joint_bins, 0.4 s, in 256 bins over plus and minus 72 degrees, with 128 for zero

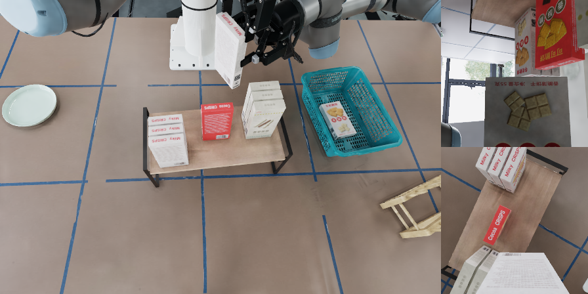R joints 39 -6 92 -140 115 121, 433 72 464, -1 0 -100, -87 -49 1, 76. L joints -31 -109 -112 -169 -86 -201, 436 66 402, 48 -86 -17, 87 49 0, 76. Camera 849 -7 798, -41 8 -91, 7 100 5

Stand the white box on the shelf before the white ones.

131 125 131 128 130 123 220 128 133 124 129 128 130 255
